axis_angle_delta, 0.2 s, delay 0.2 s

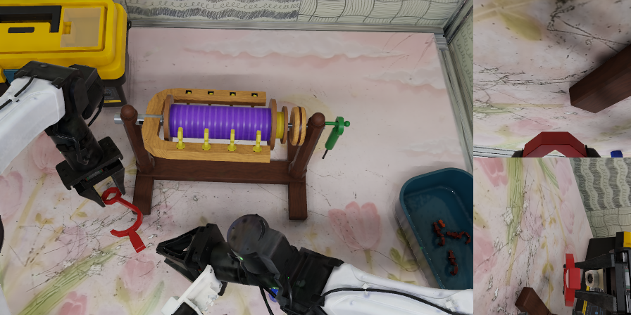R 166 62 134, 21 88 -42, 37 32 87, 26. L 288 179 77, -35 -27 -89, 56 -82 3, 34. Camera -3 -11 843, 43 -4 -90, -1 -100 4

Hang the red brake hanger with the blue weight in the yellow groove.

right position: 0.4 0.2 0.8; rotation: 0.64 -0.64 -0.43 2.4
left position: 0.0 0.0 0.0; gripper: 0.0
